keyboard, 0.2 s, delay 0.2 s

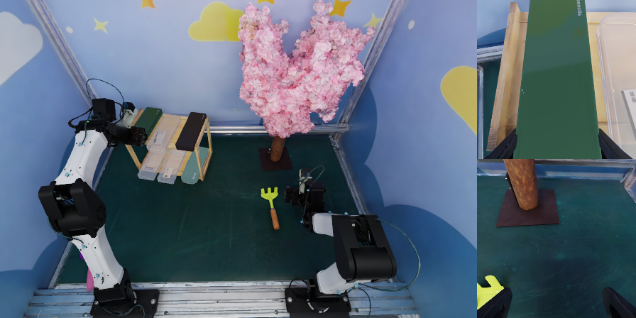R 255 810 511, 4 54 84, 100 -5 -1, 92. L -390 649 645, 11 76 65, 99 -1 -16, 69. Camera 885, 0 77 63, 100 -1 0

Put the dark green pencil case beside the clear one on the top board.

L> x35
